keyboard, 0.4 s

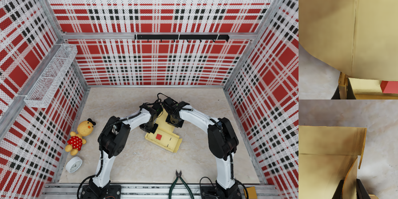R 162 844 469, 10 97 23, 90 0 -43, 20. L -5 880 437, -1 100 7, 89 4 -45, 4. Camera 911, 0 78 62, 100 0 0

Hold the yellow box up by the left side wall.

R> a2 r10 s4 L> x4
